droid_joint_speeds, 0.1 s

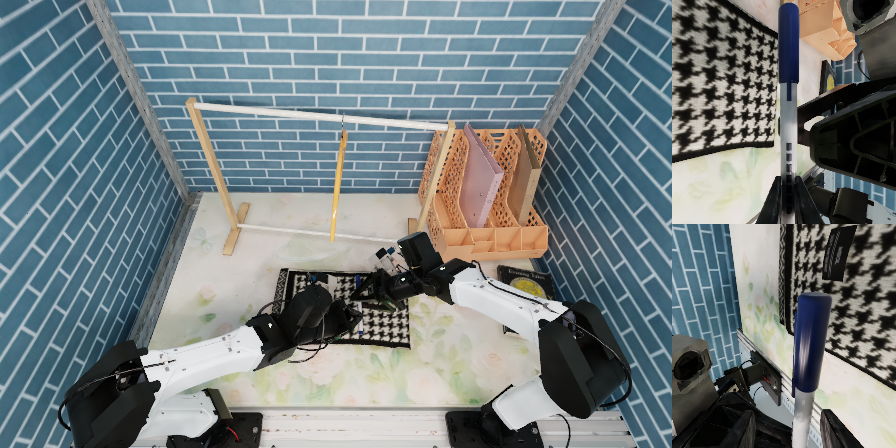R joints 32 88 55 -22 -46 45, 246 -16 161, -2 82 -57, 2 -57 -82, 42. L joints -53 72 36 4 7 -70, 207 -6 153, 41 -74 -53, 0 -58 81, 9. Camera -132 53 881, 65 -1 -76, 0 -100 1

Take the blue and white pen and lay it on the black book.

[0.00, -0.01, -0.03, 0.04, 0.01, 0.01, 0.55, 0.00, 0.00, 0.00, 0.00, 0.00, 0.00, 1.00]
